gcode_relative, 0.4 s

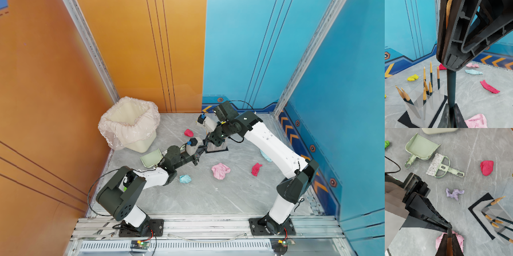R 322 -11 261, 27 49 -83, 87 -50 -1, 6. L 317 0 195, 51 -86 -4, -86 -51 2, 6. Camera -121 64 867, 65 0 -76, -1 -100 -1

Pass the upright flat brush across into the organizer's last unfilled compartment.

T1 G91 G1 X-0.9 Y-3.8 Z3.4 A0.3 B0.1 C-0.1 S0.0
T2 G91 G1 X-2.6 Y6.3 Z-4.6 A0.5 B1.2 C0.3 S25.4
